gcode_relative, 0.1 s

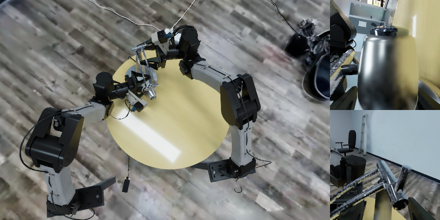R 485 -6 202, 3 100 1, 100 -3 7, 63. L 414 -19 90, 20 -97 -14, -20 10 -97, 81. Camera 97 21 775, 26 -13 -96, -18 -98 8

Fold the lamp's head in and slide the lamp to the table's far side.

T1 G91 G1 X3.1 Y-10.9 Z0.5 A-0.1 B0.0 C-0.2 S76.0
T2 G91 G1 X-3.1 Y12.9 Z0.1 A0.1 B0.2 C0.1 S82.2
